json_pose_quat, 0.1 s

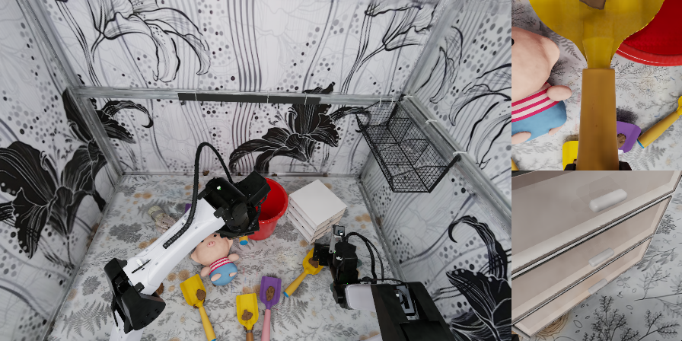R 357 -318 70, 87 -12 -48, -12 -99 4, 93. L 312 -5 247, 26 -12 -96, 12 -98 15, 24. Camera -59 -12 893, 68 -4 -73, -3 -100 3
{"right": {"position": [0.357, -0.318, 0.070], "rotation": [0.046, 0.858, -0.042, 0.509], "gripper": 0.093}, "left": {"position": [0.312, -0.005, 0.247], "rotation": [0.069, 0.987, 0.068, 0.125], "gripper": 0.024}}

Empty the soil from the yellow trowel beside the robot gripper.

{"left": {"position": [0.308, -0.008, 0.249], "rotation": [0.070, 0.987, 0.072, 0.125], "gripper": 0.000}}
